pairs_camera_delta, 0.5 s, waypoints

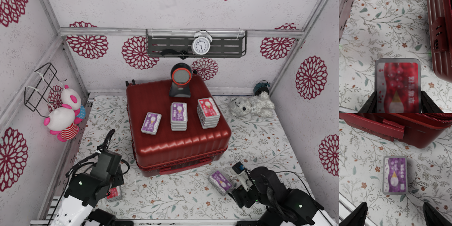R 260 286 755, -38 13 92, 80 -46 39, 80. L -228 236 745, -14 13 98, 97 -19 17, 59. Camera 879, 1 -64 -77

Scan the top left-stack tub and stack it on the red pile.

R: position x=+0 y=+0 z=+0 rotation rx=+0.0 ry=+0.0 rz=+0.0 grip=+1 | L: position x=-10 y=+55 z=+46 rotation rx=-3.3 ry=-1.2 rz=-3.9 grip=-10
